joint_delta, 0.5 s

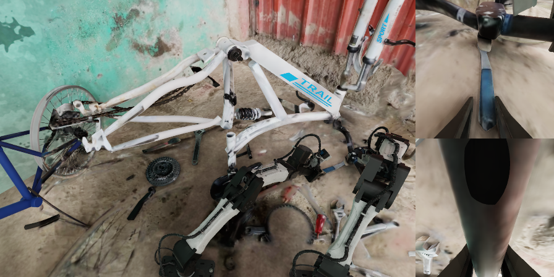R joints -32 134 112 -70 1 -42, 379 -466 38, -3 1 -100, 18 -98 -1, 34. L joints -45 160 129 -3 18 11, 464 -300 13, 35 -77 -53, -91 -41 1, 35. Camera -249 -10 964, 68 19 -71, 14 -98 -13

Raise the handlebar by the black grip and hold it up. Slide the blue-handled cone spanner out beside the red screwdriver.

R501495497509498496491 L498512493475496501481
